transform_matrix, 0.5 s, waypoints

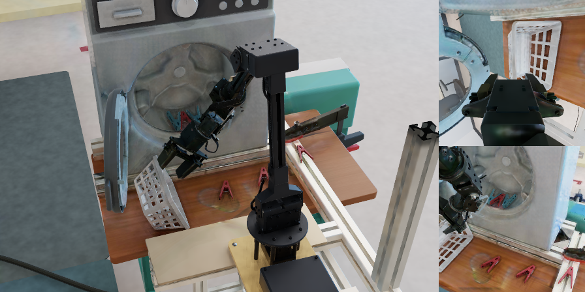R 245 128 125, -3 68 -74, -1 -74 -68, 41. Camera -645 296 915, 74 -22 -63, -29 -96 0
matrix: 0.999 -0.014 -0.033 0.245 0.012 -0.736 0.676 0.128 -0.033 -0.676 -0.736 0.125; gripper: 0.041

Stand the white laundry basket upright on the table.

matrix: 1.000 0.000 -0.015 0.258 0.013 -0.562 0.827 0.124 -0.008 -0.827 -0.562 0.115; gripper: 0.035
